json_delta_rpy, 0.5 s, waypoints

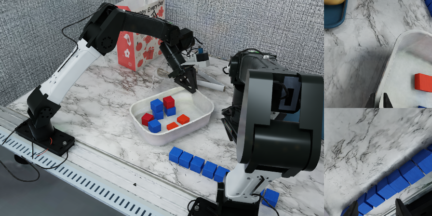R 181 -248 108, 6 -4 -100, -71 -71 -1, 44. L 401 -21 64, -26 -74 -63, -96 11 26, 11. Camera -366 -326 658, 67 38 -64, 49 -87 0

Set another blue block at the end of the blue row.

{"right": {"position": {"x": 29.9, "y": 90.6, "z": 16.4}, "rotation": {"roll": -3.2, "pitch": -3.3, "yaw": 43.8}}, "left": {"position": {"x": 0.4, "y": 0.0, "z": 0.0}, "rotation": {"roll": -0.4, "pitch": -0.7, "yaw": 0.1}, "grip": 0.02}}
